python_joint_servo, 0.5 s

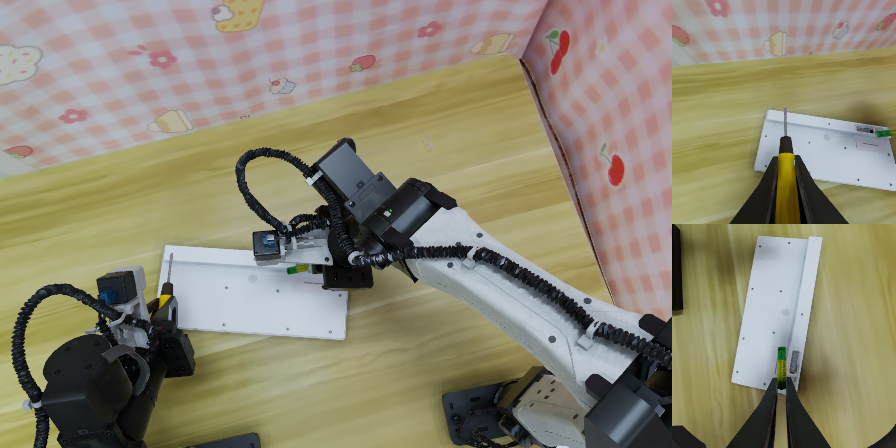R joints 33 93 60 -41 -25 -47, 240 10 91, -3 49 -87, 99 -9 -8, 9. L joints -1 31 21 -34 6 0, 219 208 118, 72 -13 -69, -10 -99 7, 17. Camera 141 0 758, 22 -4 -98, -19 -98 0
right.servo_j([0.574, 1.631, 1.045, -0.721, -0.438, -0.828])
right.gripper.move(0.009)
left.servo_j([-0.023, 0.538, 0.375, -0.599, 0.108, 0.005])
left.gripper.move(0.017)

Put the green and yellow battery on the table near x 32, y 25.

right.servo_j([0.757, 1.793, 1.208, -0.525, -0.282, -0.549])
right.gripper.move(0.004)
left.servo_j([0.354, 0.689, 0.351, -0.372, 0.388, 0.281])
left.gripper.move(0.000)
